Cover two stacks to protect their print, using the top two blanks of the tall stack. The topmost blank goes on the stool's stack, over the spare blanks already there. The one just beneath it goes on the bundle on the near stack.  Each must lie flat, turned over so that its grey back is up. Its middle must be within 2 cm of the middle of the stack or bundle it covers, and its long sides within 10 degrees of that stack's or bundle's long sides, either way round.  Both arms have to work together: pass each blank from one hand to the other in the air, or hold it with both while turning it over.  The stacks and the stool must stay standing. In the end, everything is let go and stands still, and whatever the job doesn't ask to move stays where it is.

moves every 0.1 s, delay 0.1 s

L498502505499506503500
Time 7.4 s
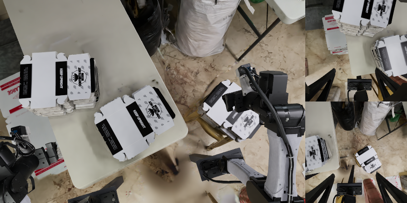C577 R578679297490588546597499525092 L405682251487589543596501528092

L495503509498512505500
L491507517497521510500
L488507523497529514500
L487507526497534517500
L487508526496537518500
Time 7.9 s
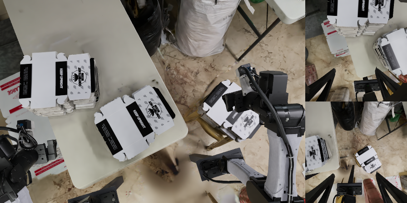C577 R578679297490588546597499525092 L402686256488590542599509510092

L487508528497538518500
L486507528497539518500
L487507529498539519500
L487506531499540519500
L487505532499540519500
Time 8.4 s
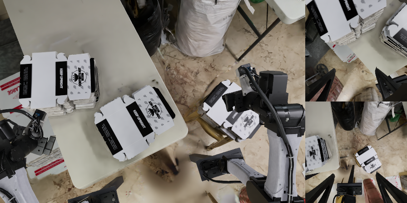C577 R578679297490588546597499525092 L396694267490591540588527461092

L487507532499540518500
L487508535500540518500
L487509536500540518500
L488513538500541518500
L489515540500541518500
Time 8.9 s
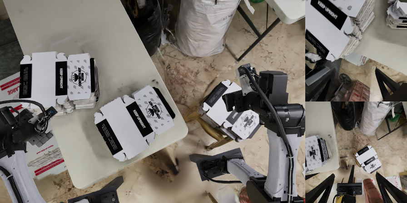C577 R578679297490588546597499525092 L391703277491592539559536428092

L490523545500541517500
L490528550500540517500
L494524544501531513500
L497518536501522509500
L500501524503513506500
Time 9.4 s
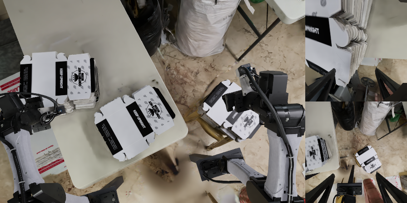C577 R578679297490588546597499525092 L387720292494593537515538409092

L500491518505508504500
L501490513504505503500
L501490513504504502500
L501490513504503502500
L501491512504503502500
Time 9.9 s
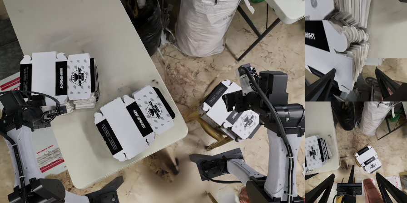C577 R578679297490588546597499525092 L387719295493592539510539409092

L501493509503502501500
L501496505
L500497503
hold
hold
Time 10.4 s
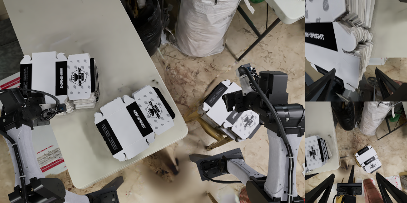C577 R578679297490588546597499525092 L387717297492591541508542409092

hold
hold
hold
hold
L501507500
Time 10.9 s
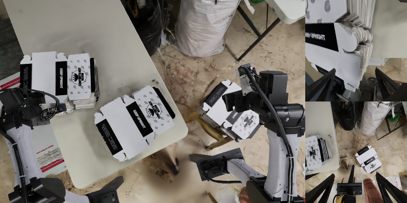C577 R578679297490588546597499525092 L387717297493591541508542409092

L501514500
L504521498
L509530492497500499500
L512528490497500498500
L514523489497500499500
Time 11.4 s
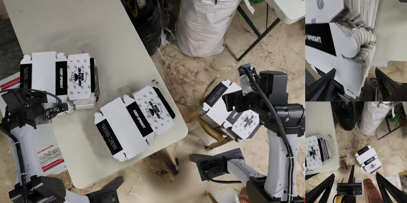C577 R578679297490588546597499525092 L387721299491589545506546411092

L518521489495500498500
L522520488494500497500
L525519488494501497494
L528518487494502496494
L527517483493502495485
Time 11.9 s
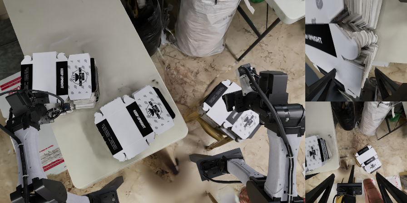C577 R578679297490588546597499525092 L389721300489588547506548412088

L518515478493500496488
L512515474493499496481
L509514472493498497486
L508511468493498497492
L506507465493498498500
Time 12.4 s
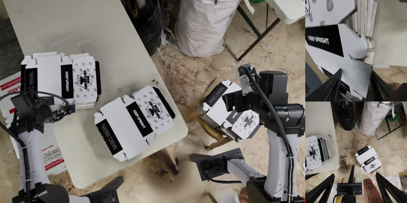C577 R578679297490588546597499525092 L394720298492587548504548412061

L505503469495498498500
L504498475498498499500
L504498481507499500500
L504497483516499501500
L505497484524500501500
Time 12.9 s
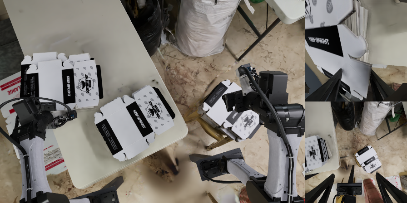C577 R578679297490588546597499525092 L397720292491584553504554416060

L507498483529500501500
L509503482530501500500
L511508482530501498500
L510510485529501497494
L510510487528501496494
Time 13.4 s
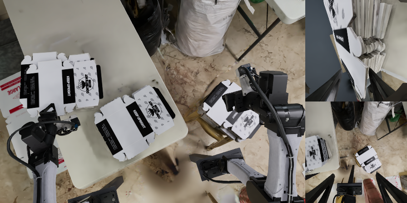C577 R578679297490588546597499525092 L398716292488550586495586450059

L508510489524501495489
L505512492520501494491
L502519493513500493486
L500518492509500492490
L499515491504499493495
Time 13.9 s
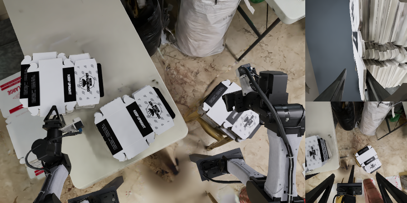C577 R578679297490588546597499525092 L401713293492510599491599490037

L498513490500498493500
L497512490498498494500
L497510490498497496500
L496510490498497496500
L496510490498497497500
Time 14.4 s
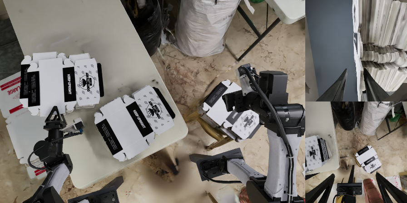C577 R578679297490588546597499525092 L401714293493509599494599491036

L496507492498497497500
L497502496
L498499498
L498498498
L499498498
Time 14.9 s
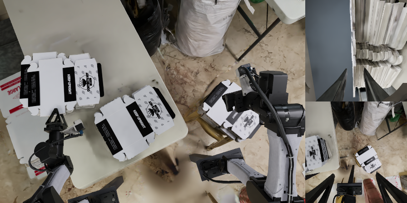C577 R578679297490588546597499525092 L400717291492511599498599489036

L499498499
L499497500
L499498500
L500498500
hold
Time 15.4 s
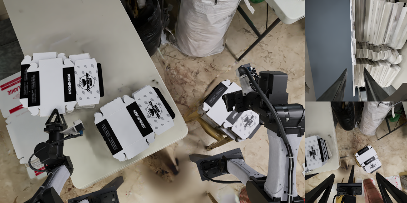C577 R578679297490588546597499525092 L400716291491511599498599489036

hold
hold
hold
L499500499496499500514
L497500498491496499514
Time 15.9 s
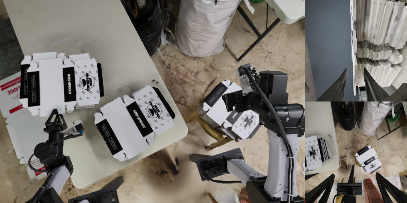C577 R578679297490588546597499525092 L400718290491514599500599486043

L494493500486496500523
L490484505484498502516
L487476513482499504521
L486475517481500505514
L484475520481501505517
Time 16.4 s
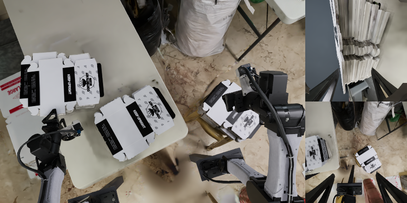C577 R578679297490588546597499525092 L398723288489546588509589454076

L486477522480502504511
L487485524479502503505
L488491525478502503500
L489494524480502503500
L490495523483502502500
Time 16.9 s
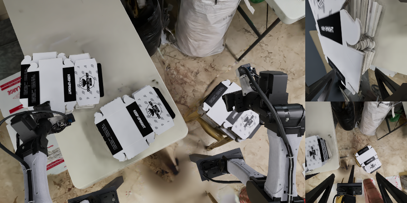C577 R578679297490588546597499525092 L393718292491578562512563423090

L493500519489502503500
L495504516493502503500
L499504512496503502500
L500502512499503501500
L501500511501503501500
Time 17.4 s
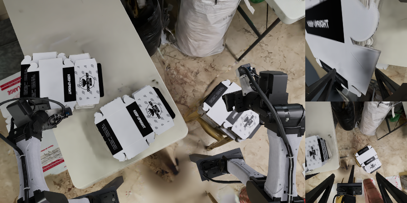C577 R578679297490588546597499525092 L391719294489585552512553416090

L501500511501503501500
L502500511501503501500
L502500511501503501500
L502500509501503501500
L501500506
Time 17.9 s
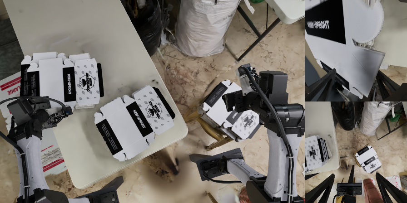C577 R578679297490588546597499525092 L391720296490585552510553416090

L500499504
L500499503
L501499502
hold
hold
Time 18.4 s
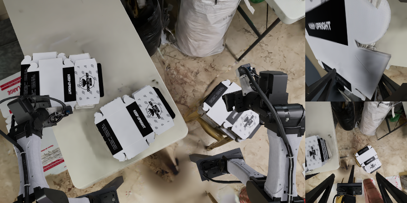C577 R578680297490588546597499525092 L391719297490584553509553416090

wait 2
L500504500
L500507500
L502510499
L505513497
L509516495497500498500
L512518493496500497500
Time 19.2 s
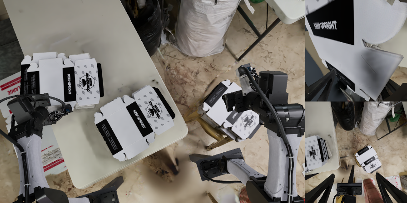C577 R578680297490588546597499525092 L391718299488582556507557418090

L514520491495499497500
L515518491496499498500
L515517490497498498500
L514515489497497498500
L512511488497497499500
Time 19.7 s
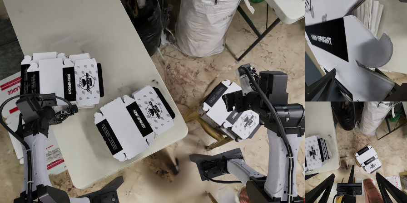C577 R578680297490588546597499525092 L396722300491583556506556418090

L514512485496497499500
L515513485496497499500
L516514484496497499500
L511513484495497499500
L507513484495497499500
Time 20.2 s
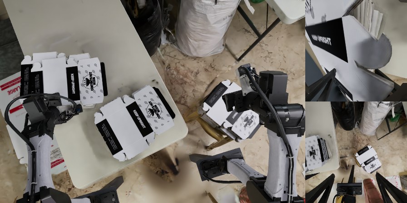C577 R578680297490588546597499525092 L401722300490582557506557418090

L504513484495498499500
L503513484495498499500
L503513484495498499500
L503513484495498499500
L502512487495498499500
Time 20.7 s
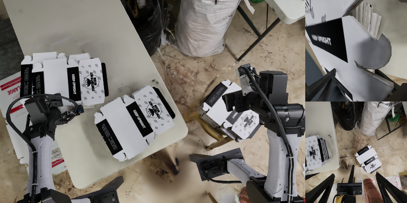C577 R578680297490588546597499525092 L401722299490582557507557418090

L501512490495498499500
L501511493496499499500
L500510494496499499500
L500510495496499499500
L500509496497499499500
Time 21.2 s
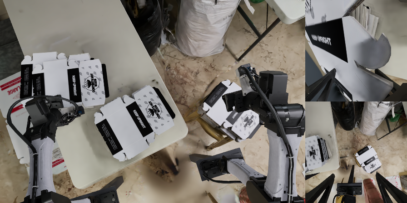C577 R578680297490588546597499525092 L402723298490582556508557418090

L499509496497499499500
L499509496497500500500
L499509496497500500500
L499509496497500500500
L499508496497500500500
L499509496497500500500
L499508496497500500500
L499508496497500500500
L499508496497500500500
L499508496497500500500
L499508498497500500493
L499508499497500500493
L499508501497500500490
L499508502497500500493
L498508502497500499491
L498508503496500499493
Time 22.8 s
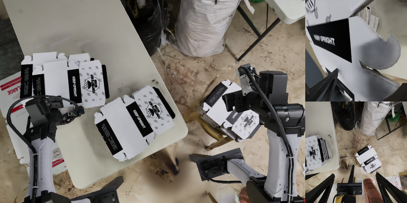C577 R578680297490588546597499525092 L402722298490582557508557418078

L498508503496500499494
L498509503497500500500
L498510503497500500500
L498510502497500500500
L498510502497500500506
L498510502497500500500
L498510502497500500500
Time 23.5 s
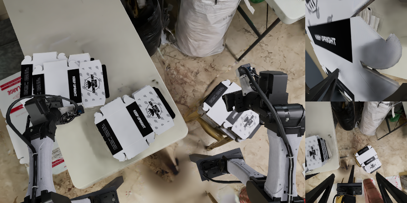C577 R578680297490588546597499525092 L402722299490582556508557418076

L499510500497500500500
L499509499497500500500
L499509499497500500500
L499509499497500500500
L499509499497500500500
L499509499497500500500
L499509499497500500500
L499509499497500500500
L499509499497500500500
L499509499497500500500
L499510499500500501500
L499510500503500501500
L499510498505500502500
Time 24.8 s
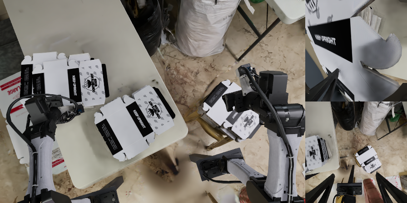C577 R578680297490588546597499525092 L402722300490580558508559420075

L500510496505500501500
L501509493504500501500
L501509491504500500500
L502508487501500499514
L503508484
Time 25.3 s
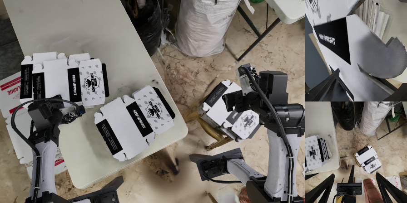C577 R578680297490588546597499525092 L401723300487574565506566426076

L503506485499500499494
L503504485500501499487
L503506484499501498493
L503507484
L502507484
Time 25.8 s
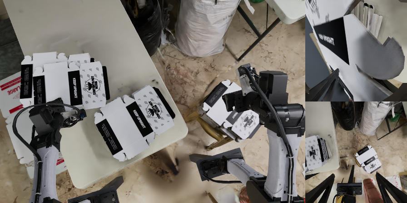C577 R578680297490588546597499525092 L403723296487574566506567426075

L502507484
L501505485
L501503486
L500499487499501499500
L500496488500501499500
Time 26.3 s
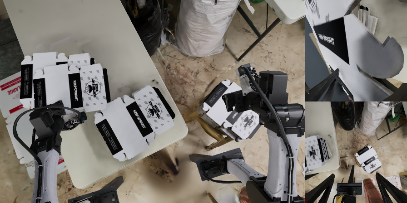C577 R578680297490588546597499525092 L403723293487574565506567426075

L504493489508499500505
L508491491515498500505
L511489488521499501495
L512485486523500501492
L515483485526501502484
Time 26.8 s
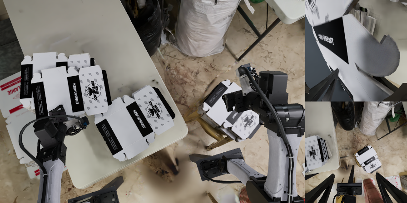C577 R578680297490588546597499525092 L405724289483565575506576435075

L517479487528503503487
L517477489530504503483
L517474492531505503489
L515472496530505503487
L513471500528506503492
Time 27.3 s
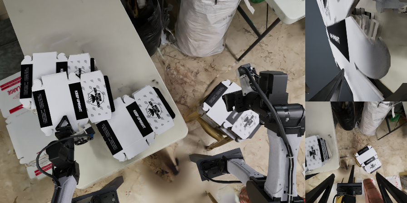C577 R578680297490588546597499525092 L409724282479532593501595468046

L509472504522505502490
L508474505517505502493
L506471506514505502500
L506470507512505502500
L506469506511505502500
